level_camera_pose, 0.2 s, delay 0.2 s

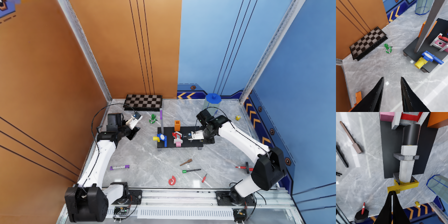R 211 755 417, -2 97 23, -4 -23 97, 2. L -192 691 460, 37 66 65, 75 21 -63, 35. Camera 897, -1 77 64, 100 1 0
R553689354498597523496477597002 L452673365537566565575521437035

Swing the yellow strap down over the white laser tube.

R553692353500597523497477597003 L452673365537566566575521437034
